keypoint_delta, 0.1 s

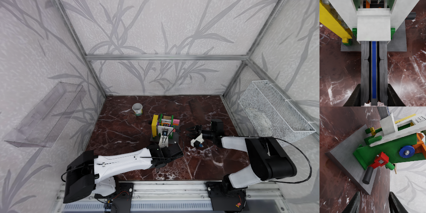R 191 703 359, -89 33 31, -18 -89 42, 44. L 21 681 241, 8 83 55, 99 1 -15, 35. Camera 800, 0 77 64, 100 0 0

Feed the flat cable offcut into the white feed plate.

R500500500501504498499496502 L502498511491502497512502495
